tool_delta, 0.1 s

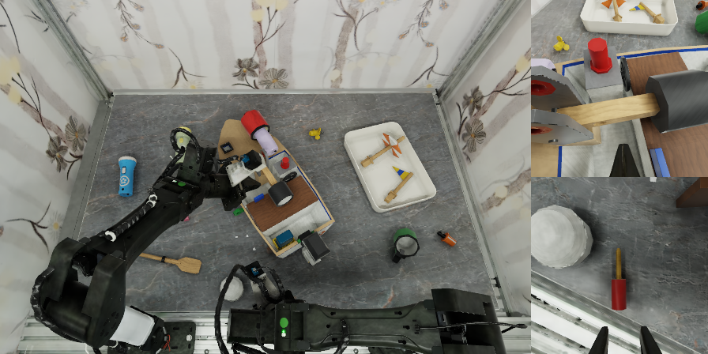R 8 796 65, -15 94 31, 89 -1 46, 26. L -27 728 342, 77 59 26, 31 1 -95, 0. Camera 858, 0 89 45, 100 0 0

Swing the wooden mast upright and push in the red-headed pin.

R504499498501501500501
